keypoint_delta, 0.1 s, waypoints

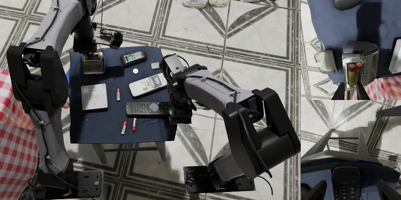R 79 808 273, -3 100 3, 3 3 -100, 81. L -215 738 456, -8 100 -2, 3 -2 -100, 20. Camera 814, -1 93 36, 100 1 0

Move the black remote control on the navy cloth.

R500508505494497505496504514 L500499500500501506501500497
